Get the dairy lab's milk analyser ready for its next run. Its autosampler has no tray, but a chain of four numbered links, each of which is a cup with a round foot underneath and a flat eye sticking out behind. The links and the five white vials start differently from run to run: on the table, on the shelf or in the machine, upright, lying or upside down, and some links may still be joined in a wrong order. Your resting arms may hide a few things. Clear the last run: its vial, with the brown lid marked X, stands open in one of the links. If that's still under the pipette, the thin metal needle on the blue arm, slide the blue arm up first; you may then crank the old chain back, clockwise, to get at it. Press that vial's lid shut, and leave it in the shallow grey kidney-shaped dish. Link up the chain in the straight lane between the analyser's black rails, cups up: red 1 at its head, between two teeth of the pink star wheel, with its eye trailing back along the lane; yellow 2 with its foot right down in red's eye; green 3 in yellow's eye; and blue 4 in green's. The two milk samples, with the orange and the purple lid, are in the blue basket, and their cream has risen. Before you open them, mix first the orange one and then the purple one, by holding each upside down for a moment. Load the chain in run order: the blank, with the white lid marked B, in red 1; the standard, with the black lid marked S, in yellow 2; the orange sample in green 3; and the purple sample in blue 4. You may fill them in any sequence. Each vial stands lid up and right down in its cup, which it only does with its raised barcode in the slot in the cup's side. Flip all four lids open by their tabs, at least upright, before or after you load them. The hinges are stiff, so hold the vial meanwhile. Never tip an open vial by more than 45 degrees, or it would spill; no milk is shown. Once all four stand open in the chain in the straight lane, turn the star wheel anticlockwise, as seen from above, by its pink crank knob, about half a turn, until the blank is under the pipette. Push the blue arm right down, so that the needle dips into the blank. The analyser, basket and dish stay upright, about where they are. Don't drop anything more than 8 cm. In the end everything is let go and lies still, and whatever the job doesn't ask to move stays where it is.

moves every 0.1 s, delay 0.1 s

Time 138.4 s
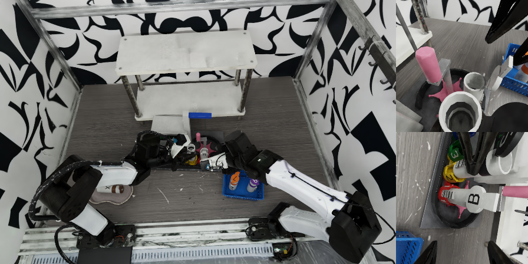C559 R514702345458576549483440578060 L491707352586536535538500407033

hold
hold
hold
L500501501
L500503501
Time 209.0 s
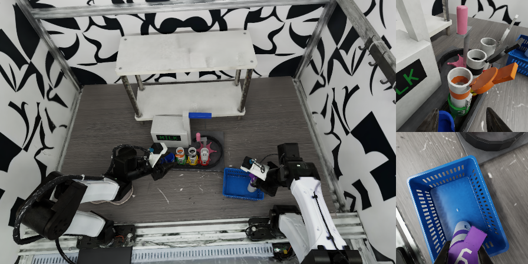C559 R546711323456587523547500588029 L471711348581534547551497414055

R494454499494510496490 L488515490492491508500
R490464497487519492490 L487509478494488509500
R473471502488522492490 L490501469497487507500
R464473511494525493490 L495499466497487507500
R446479515501524499490 L499504469496485506500
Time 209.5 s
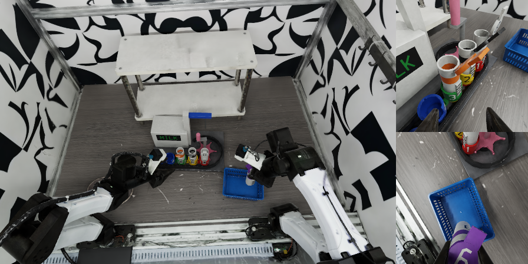C559 R538694323464591520551501586029 L469710339576539552556499417055

R433482520507525505490 L501507470495484506500
R425494521510525511490 L504513471494484506500
R420502521512524516490 L505515473494484506500
R430521516511520515490 L511514469495489506500
R442541509508516512490 L517510464496495506500
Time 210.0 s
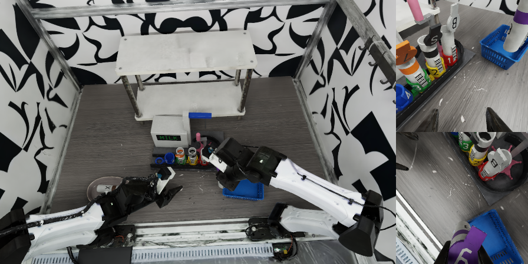C559 R512696321467591525561500579029 L477710321573544552559499419055

R464545508506513508490 L512503480498494503500
R477538509505511506490 L506495498500492500500
R485521512506508506490 L500492511501490498500
R488512511506506506490 L500492510501492498500
R490503510505504505490 L501493507501494498500
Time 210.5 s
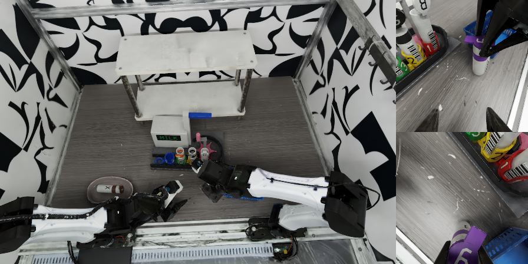C559 R505715320470591529569499572030 L480714312570550551559500419055

R492500508504503504490 L502493506501495499500
R494500506503502502490 L502494505501497499500
R495500506503501502490 L502495503
R496500505503501502490
R496500505503501501490
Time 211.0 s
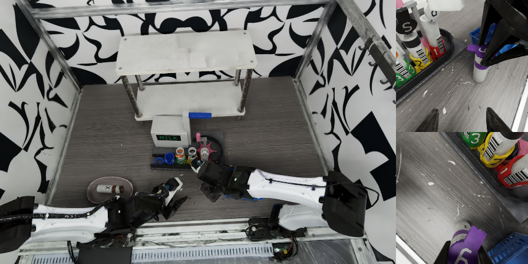C559 R503716321468589532570500571030 L480712314568548555562500422055

R497500504
R498500503
hold
hold
hold
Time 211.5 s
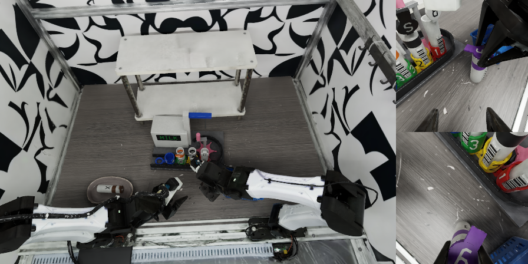C559 R502716322467588534571499571030 L480712315568548555563501422055

hold
R501502500
R501504500
R503505499499500499532
R505506498499501498532
R510503495498501496522
R513497493498501496500
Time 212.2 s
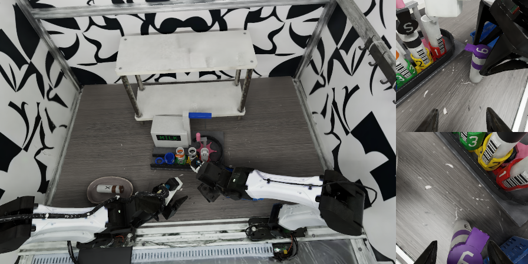C559 R503717322468588534571499571059 L480712315568548555563501422055

R517486488498500495500
R519476485498499496500
R506450494506492501500
R492431504513487505500
R487429513524477509500 L503491504501497495500
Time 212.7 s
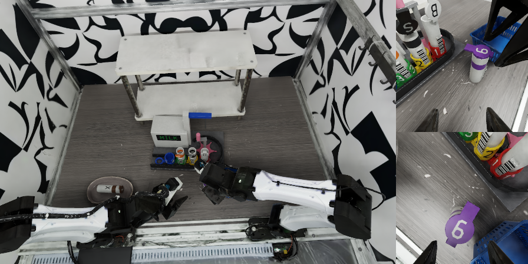C559 R506710319470589535569495572060 L480712314568548555563500422055

R489437517531470510500 L505481509503494489500
R498449519541460509460 L513485508504492489500
R499453523550454510460 L519492506504491489500
R503451529561451507460 L523499503505490490500
R503442533570450506479 L524500503505489490500
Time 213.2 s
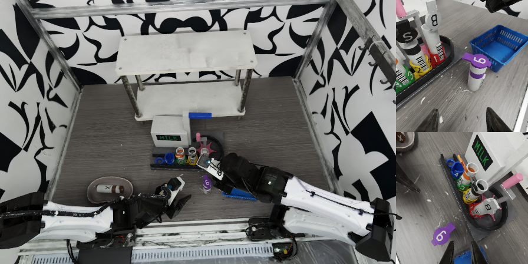C559 R507692327444565551542470585015 L484712315568545558565500424055

R503437531575450505493 L524494505506488487500
R503435525577448503500 L526489506507487485500
R506453525564453501500 L525496504506488488500
R510469528551458500500 L523504501505490492500
R503478512536467501500 L514500502503492493500
